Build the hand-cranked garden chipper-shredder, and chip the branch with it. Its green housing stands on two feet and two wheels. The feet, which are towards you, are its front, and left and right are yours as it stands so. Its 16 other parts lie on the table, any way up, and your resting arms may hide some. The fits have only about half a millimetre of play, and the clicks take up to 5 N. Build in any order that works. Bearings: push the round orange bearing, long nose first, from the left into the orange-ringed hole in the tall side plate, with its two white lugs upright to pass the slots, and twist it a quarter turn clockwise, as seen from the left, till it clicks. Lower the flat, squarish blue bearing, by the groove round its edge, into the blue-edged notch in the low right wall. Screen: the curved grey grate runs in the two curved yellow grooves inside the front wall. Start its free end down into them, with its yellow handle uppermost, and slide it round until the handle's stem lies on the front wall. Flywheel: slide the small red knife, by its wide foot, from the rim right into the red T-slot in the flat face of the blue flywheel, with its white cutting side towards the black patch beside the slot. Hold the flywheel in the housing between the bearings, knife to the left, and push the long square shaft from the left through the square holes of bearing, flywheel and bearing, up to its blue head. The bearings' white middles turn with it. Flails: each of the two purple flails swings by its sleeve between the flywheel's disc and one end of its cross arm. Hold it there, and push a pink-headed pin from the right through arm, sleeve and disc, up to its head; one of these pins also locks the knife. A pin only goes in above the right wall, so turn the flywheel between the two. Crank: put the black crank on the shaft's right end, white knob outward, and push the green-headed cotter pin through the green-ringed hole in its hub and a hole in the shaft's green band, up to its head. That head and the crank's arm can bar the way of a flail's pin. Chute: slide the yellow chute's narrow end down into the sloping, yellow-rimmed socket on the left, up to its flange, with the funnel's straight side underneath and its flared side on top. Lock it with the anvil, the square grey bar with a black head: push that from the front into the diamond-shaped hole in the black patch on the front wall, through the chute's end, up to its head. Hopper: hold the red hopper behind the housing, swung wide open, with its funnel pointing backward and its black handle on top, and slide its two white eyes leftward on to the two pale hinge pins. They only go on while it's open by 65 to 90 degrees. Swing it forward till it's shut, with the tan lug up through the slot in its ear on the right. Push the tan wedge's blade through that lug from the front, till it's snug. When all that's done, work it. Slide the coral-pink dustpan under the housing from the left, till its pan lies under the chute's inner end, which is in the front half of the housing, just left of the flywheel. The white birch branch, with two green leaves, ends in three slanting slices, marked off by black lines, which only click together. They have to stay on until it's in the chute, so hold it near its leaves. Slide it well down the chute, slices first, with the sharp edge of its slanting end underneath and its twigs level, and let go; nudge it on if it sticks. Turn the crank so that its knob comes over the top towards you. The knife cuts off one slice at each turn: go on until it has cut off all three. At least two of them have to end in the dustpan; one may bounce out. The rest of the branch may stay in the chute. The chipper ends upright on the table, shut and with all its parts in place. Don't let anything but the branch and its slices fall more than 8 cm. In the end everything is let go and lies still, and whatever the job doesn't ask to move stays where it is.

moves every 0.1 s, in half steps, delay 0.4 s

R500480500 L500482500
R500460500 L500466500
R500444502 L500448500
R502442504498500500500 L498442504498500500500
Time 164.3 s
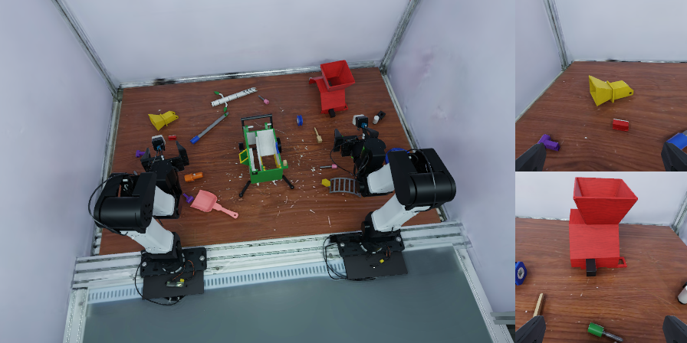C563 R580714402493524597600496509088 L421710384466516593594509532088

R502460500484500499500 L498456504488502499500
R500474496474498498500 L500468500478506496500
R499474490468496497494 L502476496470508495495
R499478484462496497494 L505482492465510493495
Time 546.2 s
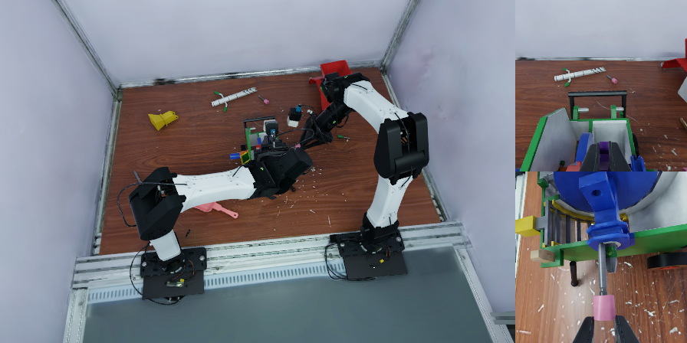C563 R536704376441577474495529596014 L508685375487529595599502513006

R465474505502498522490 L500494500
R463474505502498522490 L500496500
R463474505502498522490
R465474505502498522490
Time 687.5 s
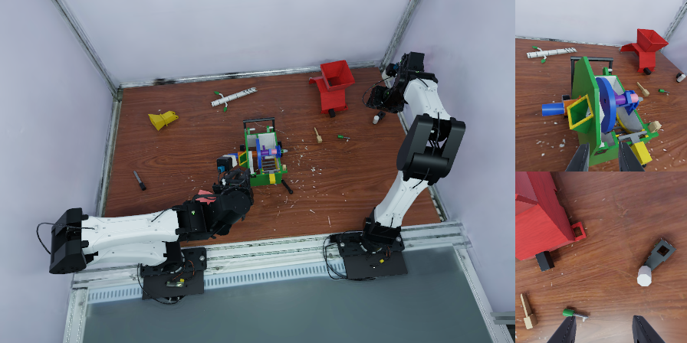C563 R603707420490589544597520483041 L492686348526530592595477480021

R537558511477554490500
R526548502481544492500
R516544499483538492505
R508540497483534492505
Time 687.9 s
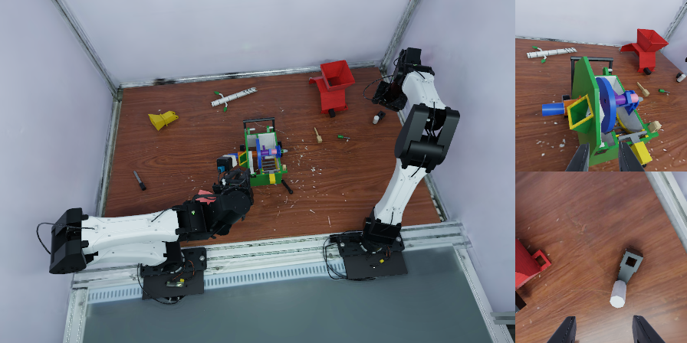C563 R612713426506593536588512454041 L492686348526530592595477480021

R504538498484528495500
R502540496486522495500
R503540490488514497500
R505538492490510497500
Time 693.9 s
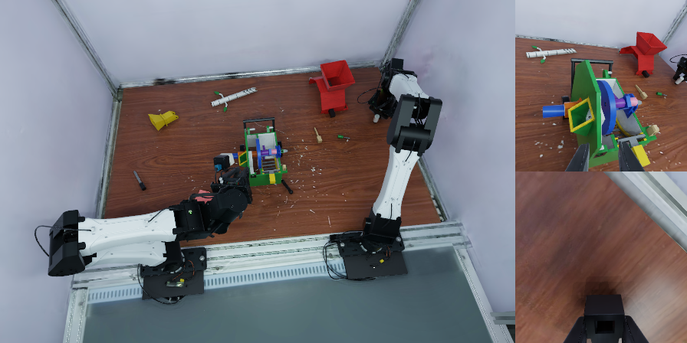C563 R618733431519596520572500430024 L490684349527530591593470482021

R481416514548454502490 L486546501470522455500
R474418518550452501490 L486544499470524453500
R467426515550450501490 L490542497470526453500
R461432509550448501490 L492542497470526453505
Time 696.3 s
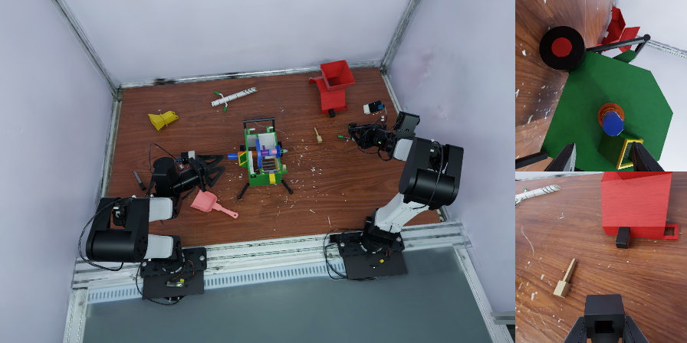C563 R581717401443546568582527551024 L475708366580518557498405532042

R414456450556446503490 L527500514
R416464448554446505490 L534502519
R417470446552448505490 L532498525
R421472447552448505490 L528496523
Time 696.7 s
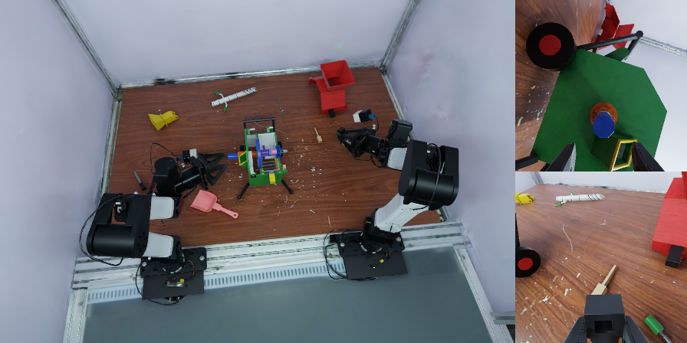C563 R569715395427532561568518571024 L476706367580515558497405530042

R422472447552448505490 L526498522
R426470449552448505490 L517498514
R428472447552450507490 L507498509
R430474447550450507490 L500498502502500498460
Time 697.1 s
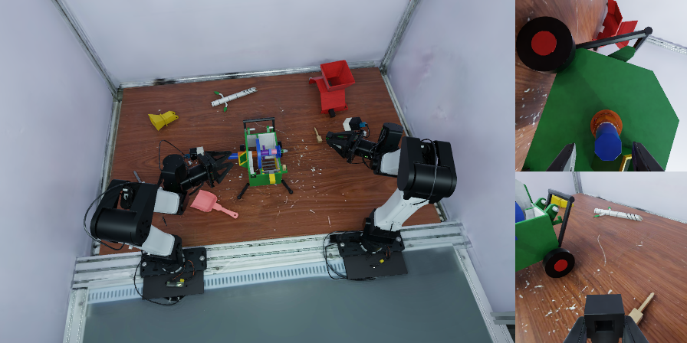C563 R559714390416521549552507585024 L481707370581516556497405531042

R434474450550450507490 L500498500502500498460
R438472454550450507490 L500500500502502500480
R441470461550452507490 L500500498502502500483
R445474465548452506490 L500498500502502500483
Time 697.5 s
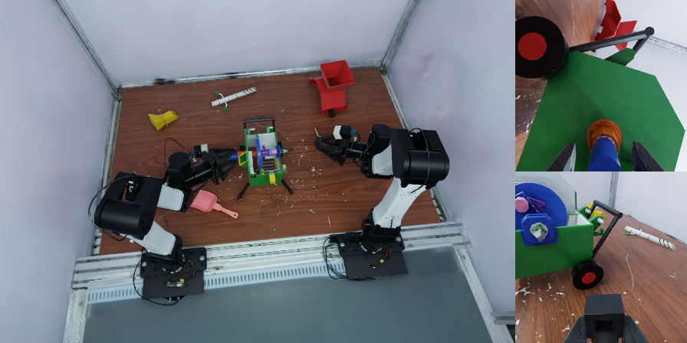C563 R548713385405510530529490595024 L484707372581515557497405530020

R447478465546454506490 L500498500502500500483
R465480471534464505490
R470484473524476504490
R472486473516484503490
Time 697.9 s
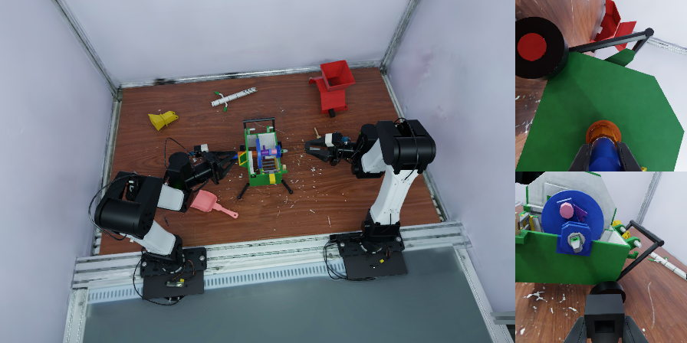C563 R539712381401503509508472596024 L484707372581515557497405530018

R476490478510488503490
R476492482506490501490
R479492486504494500490
R477494486
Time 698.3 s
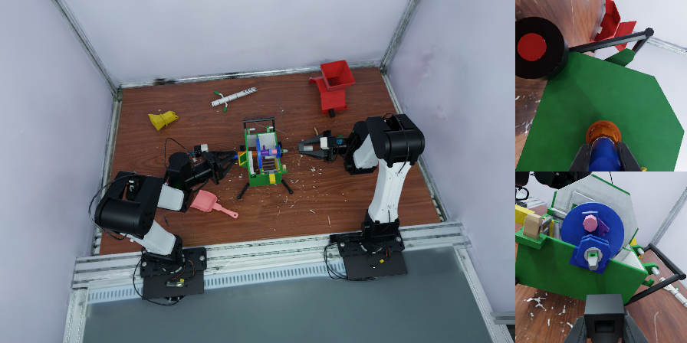C563 R534711379400501497497460591024 L484707372581515557497405530018

R475494486
R475494488
R477492492
R484492495
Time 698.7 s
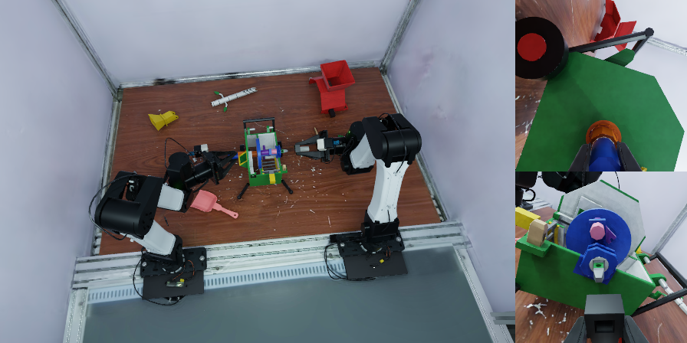C563 R531710378400501493493459591024 L484707372581515557497405530018

R488490495506500503490
R492490495506500503490
R493490493506500503490
R493492493
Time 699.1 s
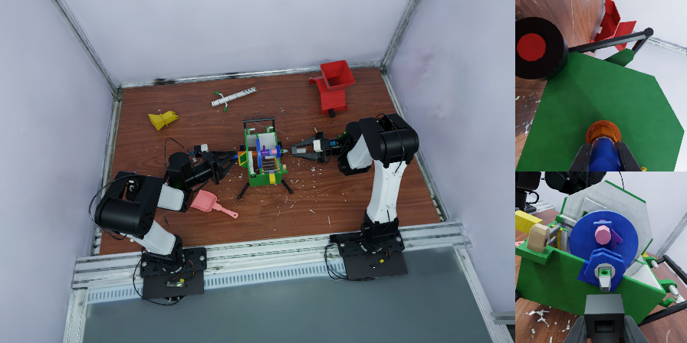C563 R529711377400501492492460591024 L484707372581515557497405530018

R493494493
R495494493
R497496494
R498498496
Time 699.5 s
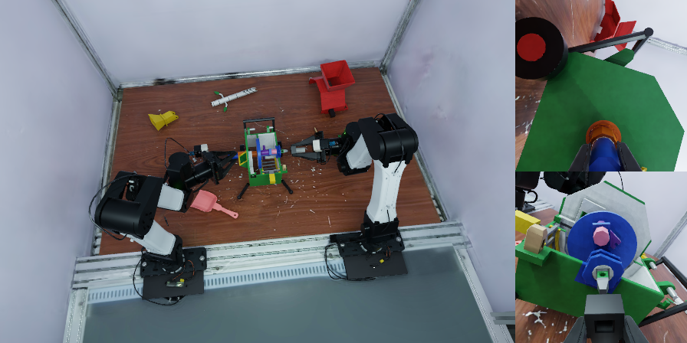C563 R528710377400501492493458590024 L484707372581515557497405530018

R500498496
hold
hold
hold
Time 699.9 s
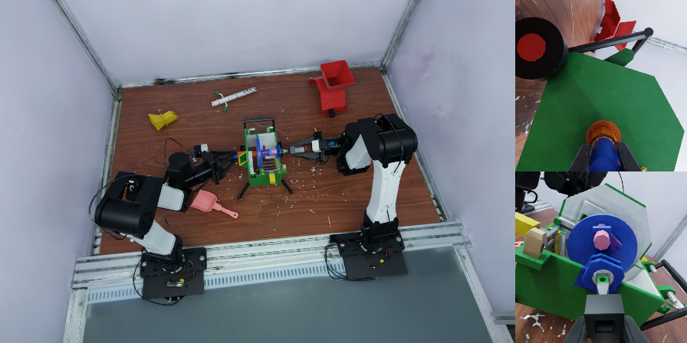C563 R528710377400501492493457590024 L484707372581515557497405530018

hold
hold
R498498502
R496498504502502498490
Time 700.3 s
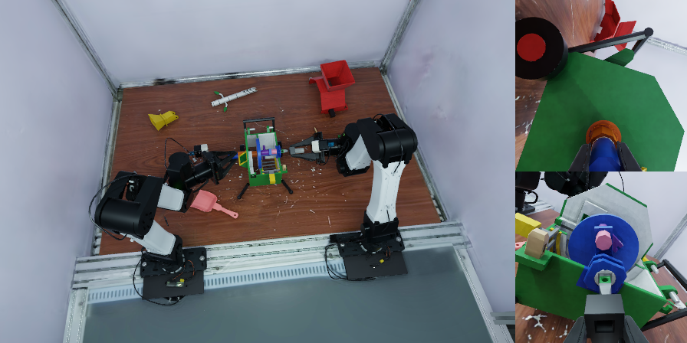C563 R528710376400501492493458590024 L484707372581515557497405530018

R496498504
R494500501
R494504499
R494508499
R494506499
R494504499
R496504500
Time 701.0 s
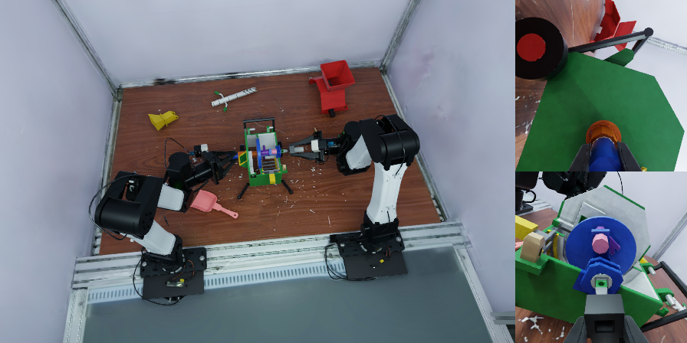C563 R527709377400501493493457590024 L484707372581515557497405530018

R498504500
hold
hold
hold
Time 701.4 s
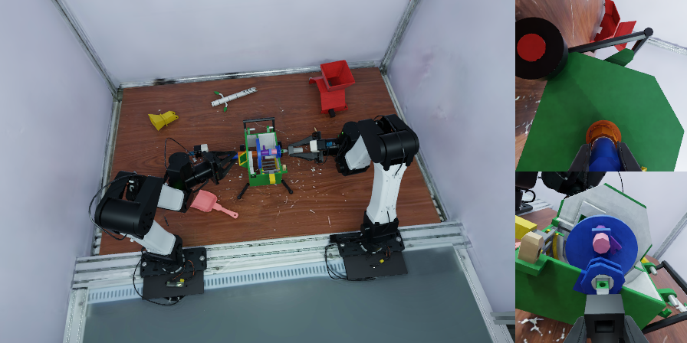C563 R526709377400501493493457590024 L484707372581515557497405530018

hold
hold
hold
hold
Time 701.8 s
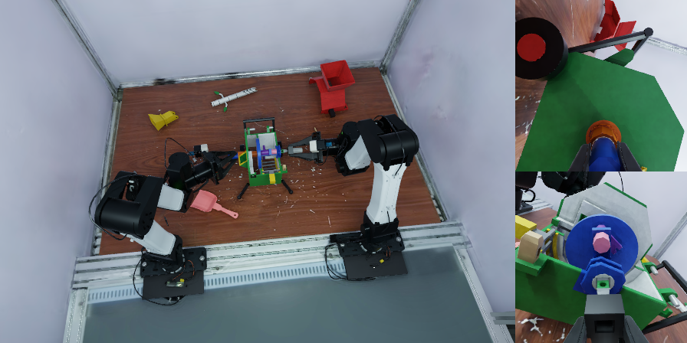C563 R526710377400501493493457590024 L484707372581515557497405530018

R498500500
R498500500500498502490
hold
hold
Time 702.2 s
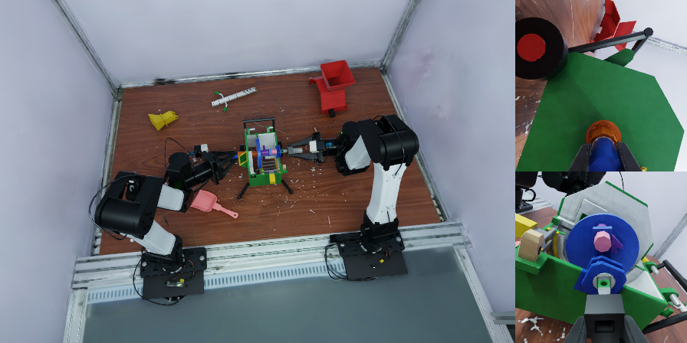C563 R526710377400501493493457590024 L484707372581515557497405530018

R500504502
R500504502
hold
hold
hold
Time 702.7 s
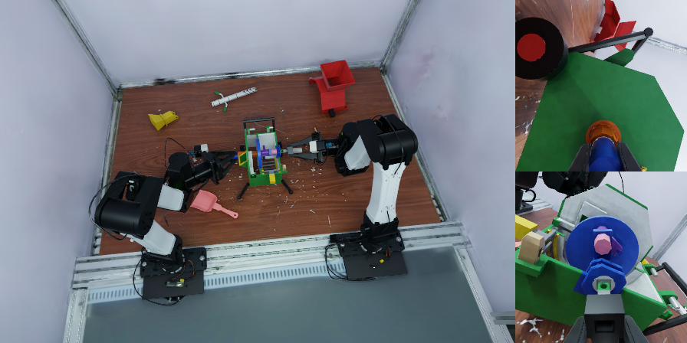C563 R526710376400501493493456590024 L484707372581515557497405530018

hold
hold
hold
R498502498498498500490
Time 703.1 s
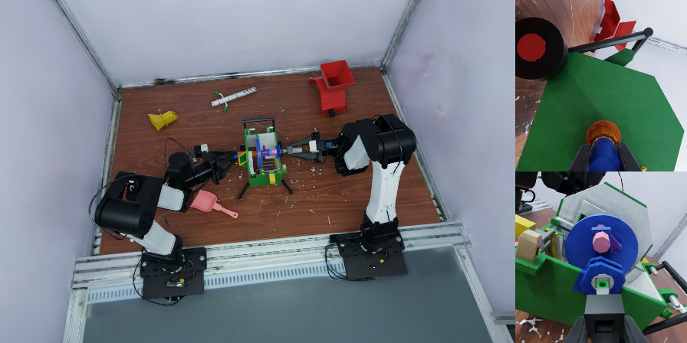C563 R526710377400501493493457590024 L484707372581515557497405530018

R496502498
R494502497
R494500497
R492500497
R492500499
R494500499
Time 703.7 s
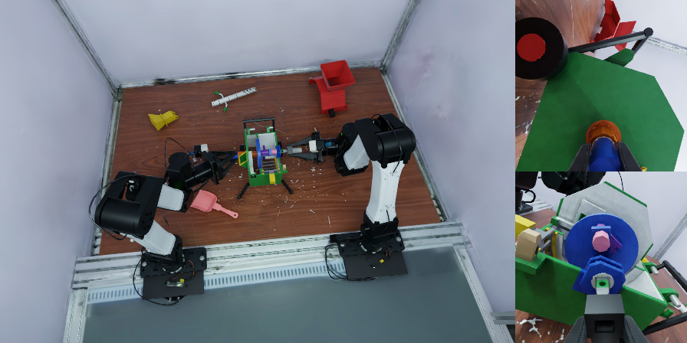C563 R526710377400501492493457590024 L484707372581515557497405530018

R494500501
R494500501
R494502501
R494502501
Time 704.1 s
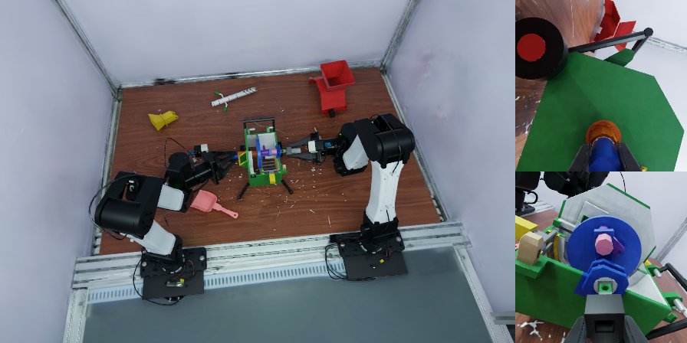C563 R525710376400500491492457590024 L484707372581515557497405530018

R492502501
R492502501
R494502501
R496504500
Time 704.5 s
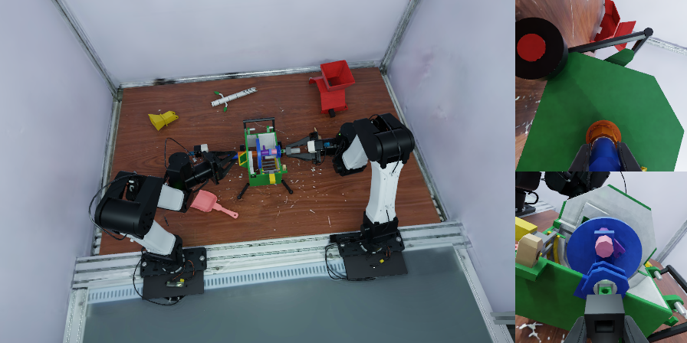C563 R524710376400500491491457590024 L484707372581515557497405530018

R496504500
R496502500
hold
hold
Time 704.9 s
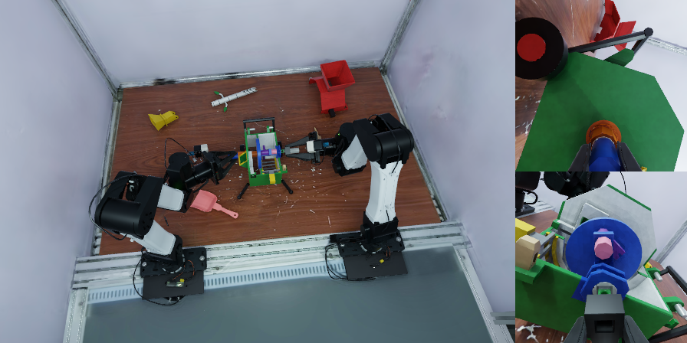C563 R524710376400500491492457590024 L484707372581515557497405530018

hold
hold
R494502499498502500508
R488502499
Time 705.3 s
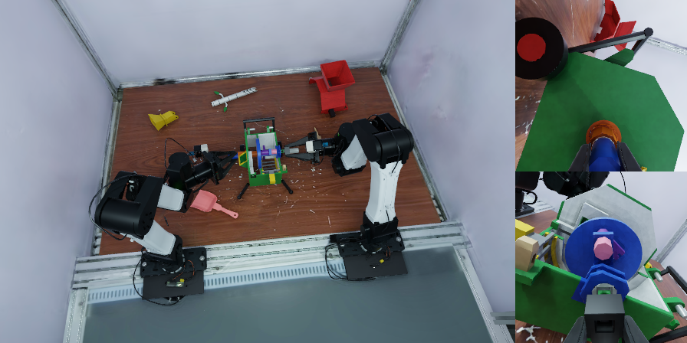C563 R523710376400500491492457590024 L484707372581515557497405530018

R486502499
R486502499
R488502497498498500500
R486502497
R486502495
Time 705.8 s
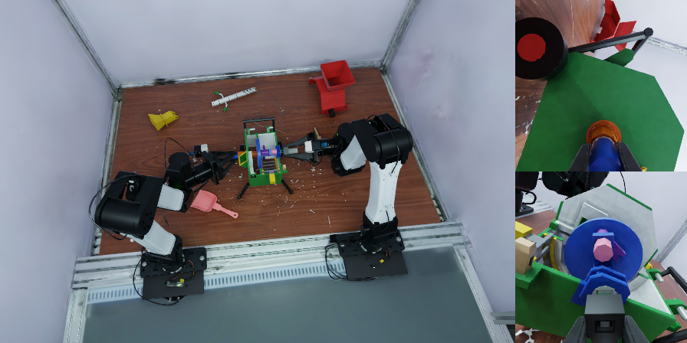C563 R522710376400500491492457590024 L484707372581515557497405530018

R490502495
R492502495
R492502495
R492502495
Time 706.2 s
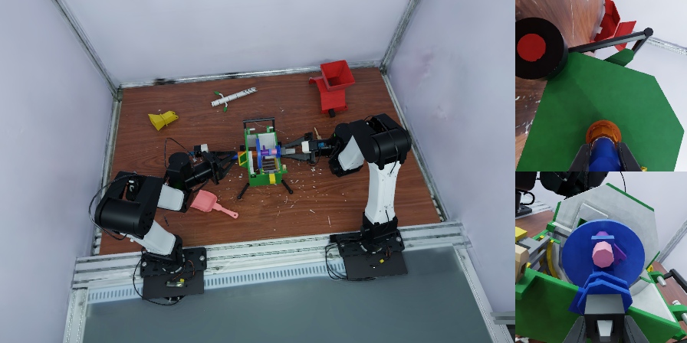C563 R520710376400500491492457590024 L484707372581515557497405530018

R492502495
R492502495
R494502497
R494502495
R492502495
R492502497
R494502495
R494502495
R494502497
R496502500500498498500
R500502502502500498500
R494502497502498498500
R491502493500496500500
R489502493
R489502493
R489502493
